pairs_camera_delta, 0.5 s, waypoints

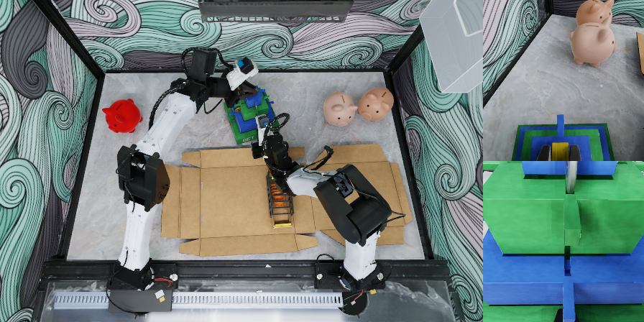R 60 -101 926, -28 -67 69, 95 -29 11, 1. L 33 -217 838, 84 -9 53, 32 88 -35, 12. Camera 893, 0 -35 -94

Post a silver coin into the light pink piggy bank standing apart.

R: position x=+6 y=+14 z=-22 rotation rx=+0.4 ry=-0.5 rz=+0.7 grip=-1 | L: position x=+0 y=+0 z=+0 grip=-12
